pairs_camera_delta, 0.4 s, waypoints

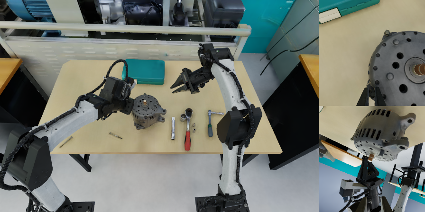R 62 -70 779, -79 38 48, 33 93 -19, 18. L -135 -14 849, 30 -4 95, 90 36 -26, 8. Camera 844, 2 -57 -82

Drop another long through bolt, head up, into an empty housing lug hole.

R: position x=+0 y=+0 z=+0 rotation rx=+0.0 ry=+0.0 rz=+0.0 grip=+1 | L: position x=-1 y=+1 z=+1 rotation rx=-0.1 ry=+0.0 rz=+0.1 grip=+17
